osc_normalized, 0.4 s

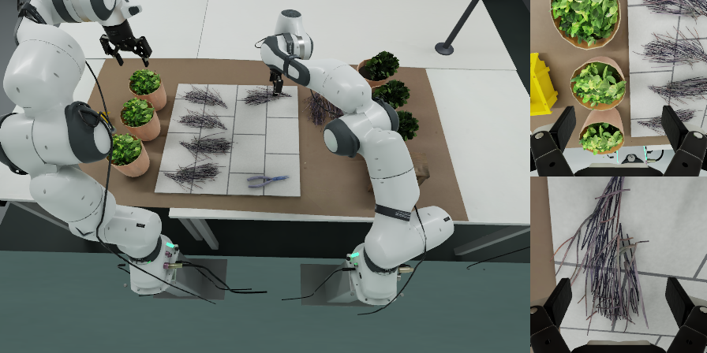R 686 -18 66, -5 15 -99, -98 -18 2, 86. L 541 461 310, -6 0 -100, -5 -100 1, 87. Camera -239 -29 1036, 45 2 -89, 5 -100 0

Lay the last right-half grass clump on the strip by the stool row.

[0.005, 0.005, -0.027, 0.004, -0.003, -0.014, -0.97, 0.000, 0.000, 0.000, 0.000, 0.000, 0.000, -0.99]
